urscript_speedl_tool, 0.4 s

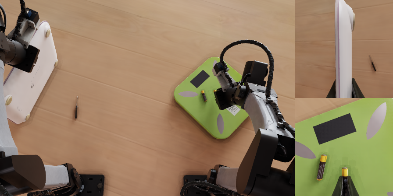R 253 798 320, -21 89 40, 91 3 40, 9. L -333 586 350, -10 89 44, 92 25 -31, 21. Camera 849, 0 93 36, 100 0 0

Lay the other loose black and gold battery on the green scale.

speedl(in_tool([0.002, 0.001, -0.001, 0.00, 0.00, 0.01]), a=5) # right
rq_move(255) # right
speedl(in_tool([0.000, 0.000, 0.000, 0.00, 0.00, 0.00]), a=5) # left
rq_move(255) # left
